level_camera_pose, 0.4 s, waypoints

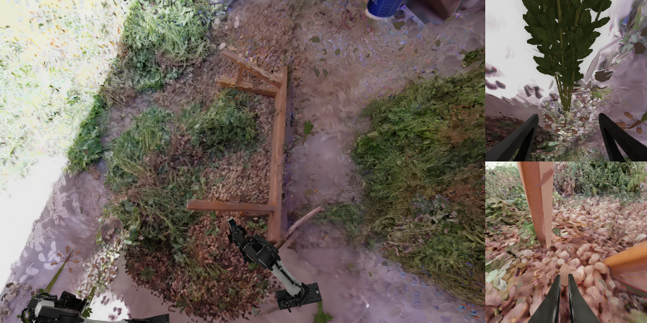R -65 1461 338, -43 45 79, 88 -1 48, 12. L -813 1461 -43, 6 99 13, -96 2 29, 85. Camera 1520, 0 89 45, 100 0 0
R484865334457545579588499548012 L297865239506599513404502529085

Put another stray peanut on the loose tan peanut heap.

R483864335456543579587500549010
